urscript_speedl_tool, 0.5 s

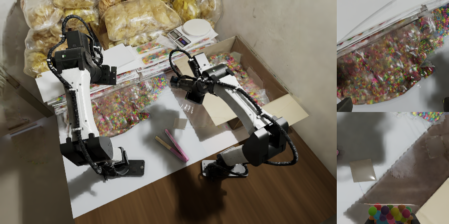R 86 696 462, -25 92 29, 33 -20 92, 33. L -264 590 474, 0 89 46, 100 1 -1, 94. Camera 896, -1 88 48, 100 1 0

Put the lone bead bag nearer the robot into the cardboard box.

speedl(in_tool([-0.232, 0.194, -0.040, -0.31, -0.18, 0.61]), a=5) # right
rq_move(179) # right
speedl(in_tool([0.000, 0.000, 0.000, 0.00, 0.00, 0.00]), a=5) # left
rq_move(0) # left
